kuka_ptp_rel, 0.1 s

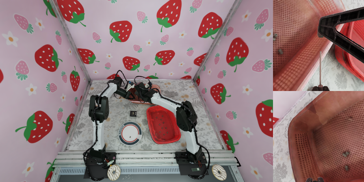R joints 43 121 101 -26 24 70, 460 31 145, 73 14 -66, -36 -75 -56, 6. L joints -12 127 105 -59 53 28, 421 84 119, -6 -80 -59, -67 -41 62, 4. Camera -124 63 878, 63 0 -77, -1 -100 0

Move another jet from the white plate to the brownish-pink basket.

R: GRIP(1.0)
L: GRIP(0.0)
